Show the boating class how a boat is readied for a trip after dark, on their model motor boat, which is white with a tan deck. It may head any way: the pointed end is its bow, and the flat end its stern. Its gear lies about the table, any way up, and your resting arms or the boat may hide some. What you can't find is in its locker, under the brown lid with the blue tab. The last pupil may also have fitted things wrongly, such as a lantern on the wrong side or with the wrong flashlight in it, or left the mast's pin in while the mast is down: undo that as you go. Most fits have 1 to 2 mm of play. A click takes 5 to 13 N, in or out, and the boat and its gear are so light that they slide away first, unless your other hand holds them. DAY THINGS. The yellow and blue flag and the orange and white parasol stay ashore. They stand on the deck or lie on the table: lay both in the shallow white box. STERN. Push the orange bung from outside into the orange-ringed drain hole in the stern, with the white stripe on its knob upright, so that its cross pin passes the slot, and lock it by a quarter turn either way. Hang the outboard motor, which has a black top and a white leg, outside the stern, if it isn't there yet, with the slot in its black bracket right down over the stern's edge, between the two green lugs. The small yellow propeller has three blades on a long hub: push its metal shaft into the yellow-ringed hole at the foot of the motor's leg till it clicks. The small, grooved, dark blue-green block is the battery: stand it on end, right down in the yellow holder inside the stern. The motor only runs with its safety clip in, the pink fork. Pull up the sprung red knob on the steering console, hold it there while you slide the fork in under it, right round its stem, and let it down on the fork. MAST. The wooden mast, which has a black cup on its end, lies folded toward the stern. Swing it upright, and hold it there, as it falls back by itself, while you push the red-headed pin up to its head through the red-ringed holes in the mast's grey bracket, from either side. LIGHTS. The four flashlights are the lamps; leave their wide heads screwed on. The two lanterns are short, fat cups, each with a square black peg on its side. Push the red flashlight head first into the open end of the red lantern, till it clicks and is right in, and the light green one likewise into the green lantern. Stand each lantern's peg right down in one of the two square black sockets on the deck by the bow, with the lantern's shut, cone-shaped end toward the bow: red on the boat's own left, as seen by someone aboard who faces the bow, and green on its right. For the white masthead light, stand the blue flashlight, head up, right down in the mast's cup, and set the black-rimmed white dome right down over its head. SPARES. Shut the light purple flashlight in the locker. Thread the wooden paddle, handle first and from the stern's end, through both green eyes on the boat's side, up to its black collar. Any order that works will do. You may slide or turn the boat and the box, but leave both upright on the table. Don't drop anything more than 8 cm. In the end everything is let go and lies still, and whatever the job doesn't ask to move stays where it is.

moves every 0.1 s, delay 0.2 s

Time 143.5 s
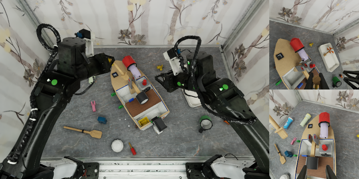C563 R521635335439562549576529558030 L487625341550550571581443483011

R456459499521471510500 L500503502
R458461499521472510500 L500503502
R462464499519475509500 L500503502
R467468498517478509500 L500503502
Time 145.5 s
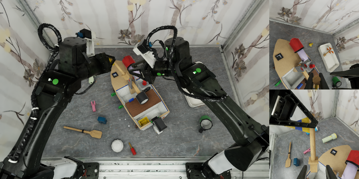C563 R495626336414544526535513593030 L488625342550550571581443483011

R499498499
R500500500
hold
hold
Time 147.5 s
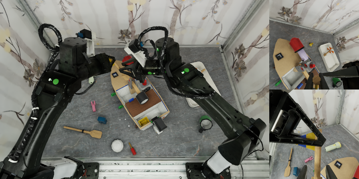C563 R486626337410537523530513595030 L488625342550550571581443483011

R491506505
R494501504
R497497503
R499494502
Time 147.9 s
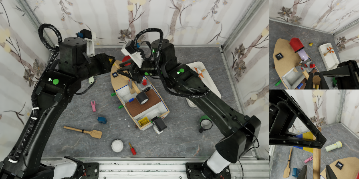C563 R483629338410538523530514594030 L488625342550550571581443483011

R499494502
R499495502
R499494502
R499495501
R499496500
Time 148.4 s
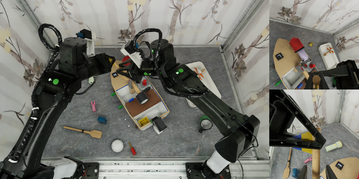C563 R483629338411538523531514594030 L488625342550550571581443483011

hold
hold
hold
R501500500500500500469
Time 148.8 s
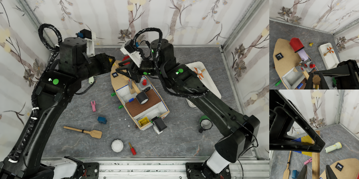C563 R482628338410537524531514594030 L488625342550550571581443483011

R501500500500499500469
R501500500500500499488
R501500500500500499489
R501500500500500499489
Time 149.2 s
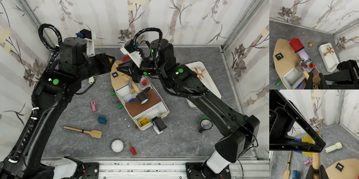C563 R482628338410537524531515594011 L488625342550550571581443483011

R501500500500500499489
hold
hold
hold
hold
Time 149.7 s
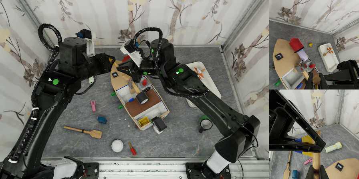C563 R483628338410537524531514594011 L488625342550550571580443483011

hold
L499501500500500500516
L499501500500500500516
L499501500500500500514
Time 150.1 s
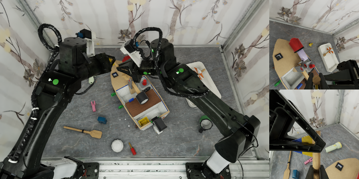C563 R483628338411538524531515594011 L488625342550550571580443483012

R500502500
R500502500
R500503500
R500503500 L495494493
R500502500 L491490488
R500502500 L488487484
R500503500 L490491487
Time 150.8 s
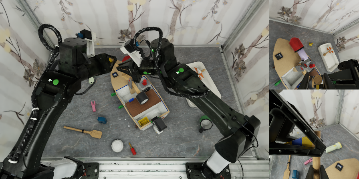C563 R483628338410537524531514594011 L487625341550550571580443483026

R500502500 L488489484
R500502500 L486486479
R500502500 L488487482
R500502500 L494488487
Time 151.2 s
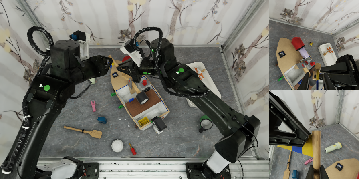C563 R483628338410537524531514594011 L484622337549550572581443484026

R499502500 L500493493
R499502500 L501498497
R500502500 L501499499
L501498499
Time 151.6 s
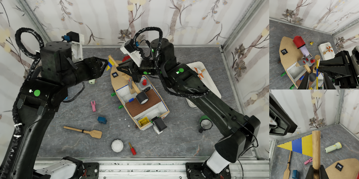C563 R483628338410537524531514594011 L481619334549549572581443484026

L501498500
hold
L501502502
L501503502
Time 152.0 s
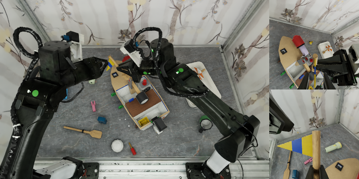C563 R482628338411538524531514594011 L481618333550549571580443482026

L500502502
hold
hold
hold
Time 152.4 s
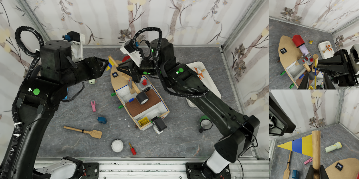C563 R482628338411538524531514594011 L481619333550550570580443483026

hold
R513508502496506499490
R526515504492512498490
R529513504492513498490
R536501506494516499490
R539495506494519500490
R534494503495516500490
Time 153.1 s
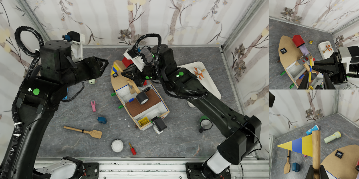C563 R487638339415545527539521590011 L481619333550550570580443483026

R535500504493517499490
R538506505491519499490
R534507504491517499490
R537508504491518498490
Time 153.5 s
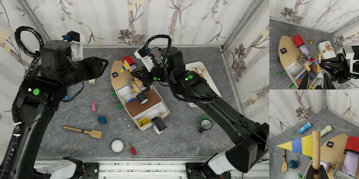C563 R498641341422550537554525580011 L481619333550550570580443483026

R538507504491519498490
R533505502492516499490
R536507503491518498490
R538509503491519498490
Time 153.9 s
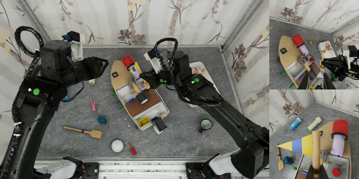C563 R507646343430557543566530569011 L481619333550550570580443483026

R534507502492517498490
R538509502491518498490
R539509502491519498490
R534508501492517498490
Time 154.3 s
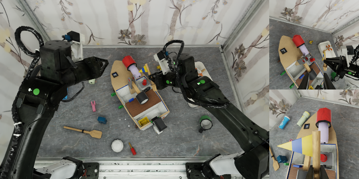C563 R517652345439564547577533555011 L481619333550550570580443483026

R537510501491518498490
R539511501491519498490
R535509500492517498490
R537510500492518497490
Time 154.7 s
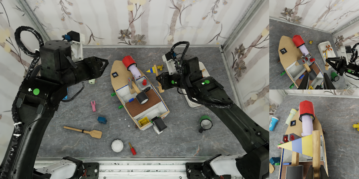C563 R528658347450571549586535538011 L481619333551550571580443483026

R538510500491519497490
R533509500492517498490
R537511500491518497490
R539515499490519497490
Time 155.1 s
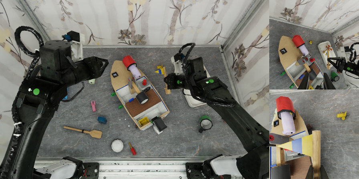C563 R537663348459577549591534523011 L481619333551550571580443483026

R534513499491517497490
R537517500490518496490
R538521500489519496490
R534519500490517496490
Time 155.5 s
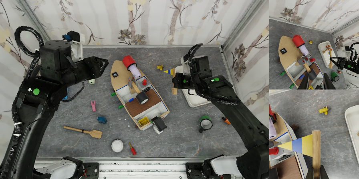C563 R548666349469582548595532505011 L481619333551550571580443483026

R537521501489518496490
R538521500489519495490
R533517501490517496490
R536516501490518496490
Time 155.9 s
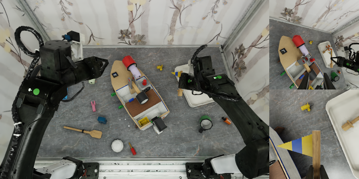C563 R558673350480588544595528488011 L481619333551550571580443483026

R538514503490519496490
R533509504493517496490
R535510503492518495490
R537512502491519495490
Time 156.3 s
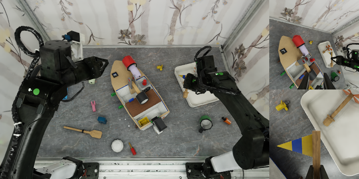C563 R569681351490593536593522470011 L481619333551550571580443483026

R533509503492517495490
R537512502491518495490
R539514500490519494490
R534510500492517495490
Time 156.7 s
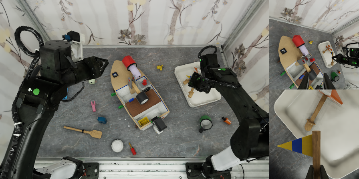C563 R579686352498596528588515455011 L481619333551550571580443483026

R537513500491518494490
R538514499490519494490
R532510500491516495490
R530515498492515495490
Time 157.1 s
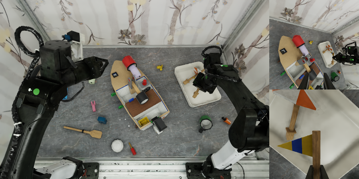C563 R589692353505598519580507441011 L481619333551550571580443483026

R525516496493513495490
R519512497495510496490
R514514498496508496490
R510512500498506497490
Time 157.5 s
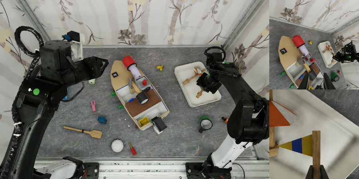C563 R597698353510599510573500431011 L481619333551550571580443483026

R508514500499504497490
R507512500500504497490
R507512498499504497490
R507512498499503498490
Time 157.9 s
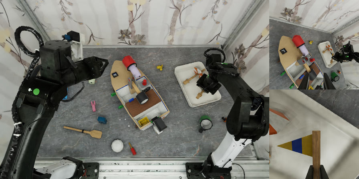C563 R599702353511599508571498429011 L481619333551550571580443483026

R507513498499503498490
R507514497499503498490
R507514497498503498490
R506513498499503498490
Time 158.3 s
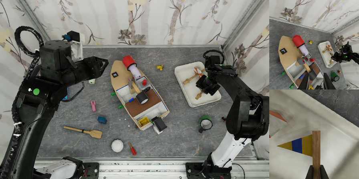C563 R599705353511599509571498429011 L481619333551550571580443483026

R506510498499503498490
R506507497499503498490
R506505497499503498490
R506504497498503498490
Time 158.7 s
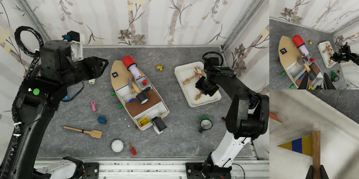C563 R599707353511599509570498429011 L481619333551550571580443483026

R506505496498503498490
R506504496498503498490
R504502497498502498490
R502501497
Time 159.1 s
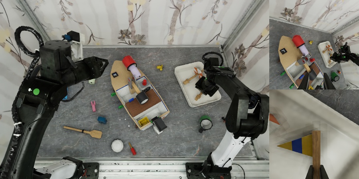C563 R600708353512599508570498428011 L481619333551550571580443483026

R501500498
R500499498
hold
R500499500
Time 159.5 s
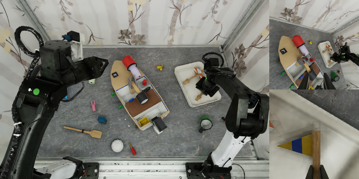C563 R601709353514599508568496427011 L481619333551550571580443483026

R502499501500500500490
R502499502501500500516
R502499502501500499516
R501498503501500499514
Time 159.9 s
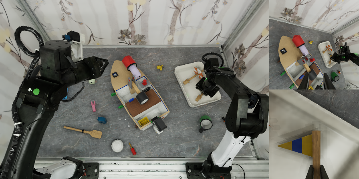C563 R601709352514599506568495427012 L481619333551550571580443483026

R501498503
R500498503
R500498503
R500498503
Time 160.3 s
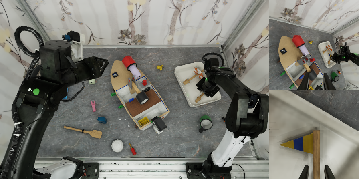C563 R602709352514599506568495427026 L481619333550550571580443483026

R499499503
R499499503
R500499503
R499499503
R499499502
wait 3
R498492500 L497513493497501505536
R496484499 L494527487495502509536
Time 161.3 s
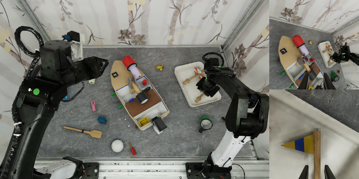C563 R602709353514599507568495427026 L481619333550550571580443483026

R495477497 L492539480493503512519
R496479495 L493531481494503511500
R494476493 L493529480494503511500
R494470492 L493531480494504512500
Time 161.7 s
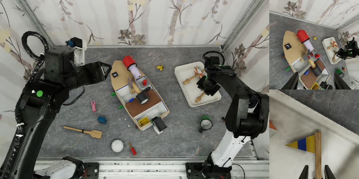C563 R602707353515599507568495426026 L479627330548557567584448485061

R494464493 L491540476492504514500
R495467494 L494532480493504512500
R497475494 L494531480493504512500
R497485493 L493533480493504513500
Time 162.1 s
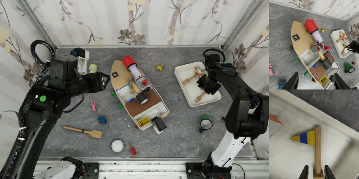C563 R601702353514599506568495427026 L476638325542565563589456486061

R498489493 L491540476492504515500
R498489495 L492531480493503512500
R498489496 L492531480493503512500
R498489496 L491533479493504513500
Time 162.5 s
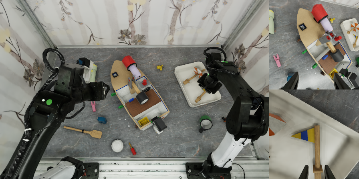C563 R600699352514599506567494426026 L474649320536574557593465486061

R498492498 L490540475492504515500
R499497498 L492530480493504512500
L491530481493503512500
R500502499 L490531481493503513500
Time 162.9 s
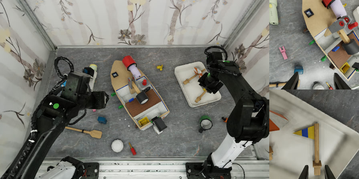C563 R600696352515599507568495427026 L471661313528583549596476486061

R500502499 L489540476492504515500
R500502500 L491530481493503512500
R500502500 L490529481494503512500
R500502500 L490528483494503512500
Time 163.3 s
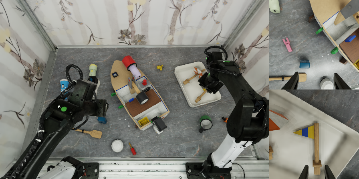C563 R600696352515599507568495427026 L469671309520588543598485484061

R500502500 L490533480493503513500
R500502500 L491528483494503511500
R500502500 L492523489496502509500
R500502500 L494519493497501507500
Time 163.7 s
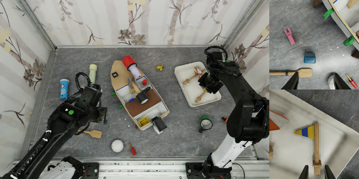C563 R600696352515599507568495427026 L466681303512592537598494482061

L495517495498501506500
R500502500 L497515496498502505500
R500502499 L497513496497501505500
L497512496497502505500
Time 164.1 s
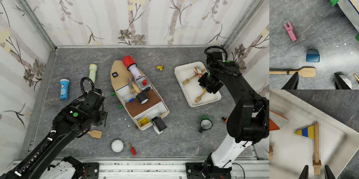C563 R600696352515599507568495427026 L464687301507594535598499482061

L497512496497502505500
L497513495497502505500
L497512495497501505500
L498509495497501504500
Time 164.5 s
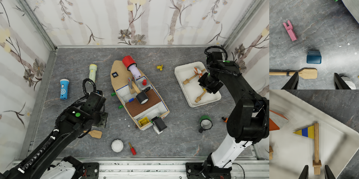C563 R600696352515599507568495427026 L464690301505594534598501481061

L498506495498501503500
L498504496498501503500
L498504495498501503500
L498503495497501503500
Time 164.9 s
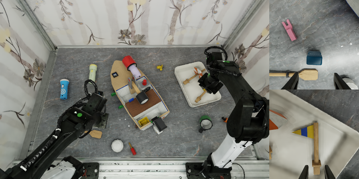C563 R600696351515599507568495427026 L463691301504594534598502481061

L498503495497501503500
L497503495497501503500
L497502495498500502500
L498501496
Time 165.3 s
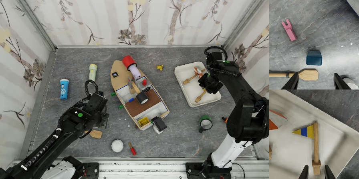C563 R600696351515599507568495427026 L464692301504594533598503480061

L498500498
hold
hold
hold
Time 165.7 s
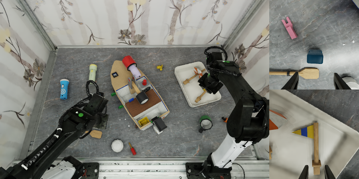C563 R600696351515599507568495427026 L463692300502595532598504480061

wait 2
L500510504499501499500
L500518506
L501524508498501499500
L503523509
L505513509500501497500
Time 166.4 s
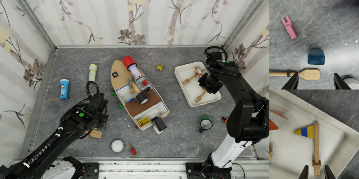C563 R600696351515599507568495427026 L462695300501595530598505480061

L506510509501501496500
L505509508501501496500
L505512506500501497500
L505512505
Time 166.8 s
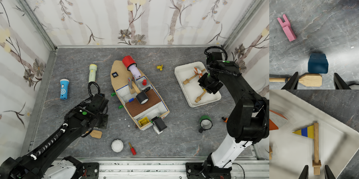C563 R600696351515599507568495427026 L462700301500596530598506479061

L505511506
L505510506501501497500
L504510505
L504507504
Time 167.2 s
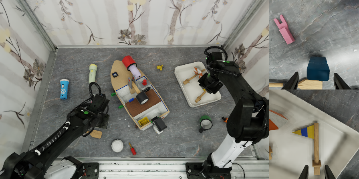C563 R600696351515599507568495427026 L462703302500596529598506479061

L504504504
L504503503
L503503502
L503503502
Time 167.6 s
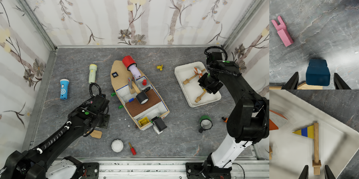C563 R600696351515599507568495427026 L462705303501595530598506479061

L503503501
L503502501
L502501500
hold
